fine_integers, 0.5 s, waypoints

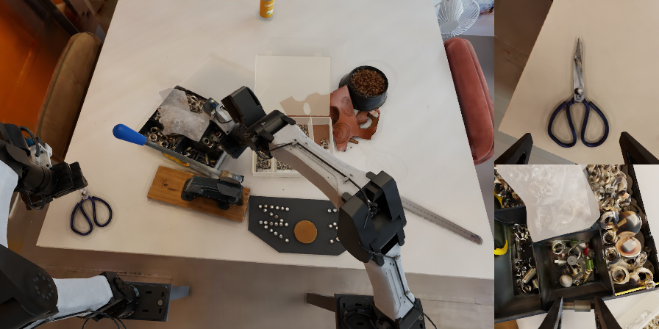R 418 91 79, 32 44 -84, 81 -58 1, 31. L 244 476 92, 11 8 -99, 49 -87 -1, 85. Camera 58 25 779, 38 1 -93, 5 -100 1
41767,9080,7923,-24821,-12828,-7322,3148,24400,47591,9171,-29854,-7859,-1938,8491

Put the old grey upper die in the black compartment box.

43974,13772,5069,-23392,-13667,-7836,2774,24426,47589,9169,-29859,-7854,-1942,8512
